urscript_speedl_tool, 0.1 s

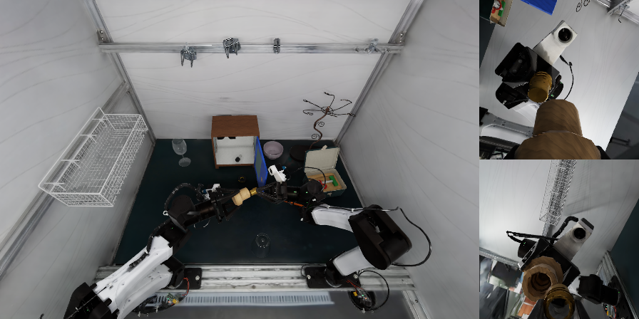R 77 625 369, -99 -15 0, -14 95 28, 24. L -2 599 327, 93 -5 37, -19 -92 34, 54. Camera 883, 1 77 64, 100 -1 0

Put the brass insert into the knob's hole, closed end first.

speedl(in_tool([0.004, -0.004, 0.000, 0.00, 0.00, 0.00]), a=5) # right
rq_move(205) # right
speedl(in_tool([0.000, 0.000, 0.000, 0.00, 0.00, 0.00]), a=5) # left
rq_move(221) # left
